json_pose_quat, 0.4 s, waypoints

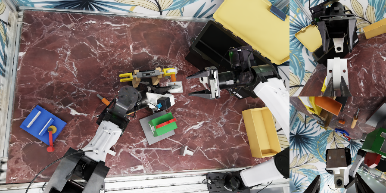R 351 -91 205, -6 92 -38, -87 -23 -43, 55. L 340 -13 188, 34 -93 -10, -84 -26 -48, 10. Camera 153 197 857, 23 -18 -96, -4 -98 17
{"right": {"position": [0.351, -0.091, 0.205], "rotation": [0.466, -0.723, 0.409, 0.304], "gripper": 0.055}, "left": {"position": [0.340, -0.013, 0.188], "rotation": [0.233, 0.484, -0.564, 0.627], "gripper": 0.010}}

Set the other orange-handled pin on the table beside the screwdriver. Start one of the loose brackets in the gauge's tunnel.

{"right": {"position": [0.315, -0.111, 0.228], "rotation": [0.513, -0.797, 0.237, 0.213], "gripper": 0.056}, "left": {"position": [0.286, 0.040, 0.164], "rotation": [0.243, 0.609, -0.570, 0.496], "gripper": 0.000}}
